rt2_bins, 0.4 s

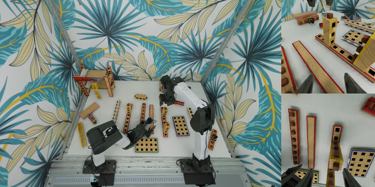R 376 -125 152, 2 10 -99, 9 -99 -10, 53. L 257 -31 69, 66 -66 -35, -70 -71 1, 53. Camera -114 65 896, 62 -2 -78, -1 -100 2

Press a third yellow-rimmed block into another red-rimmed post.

0 169 155 124 171 87 182 96 128 128 128 128 128 128 108
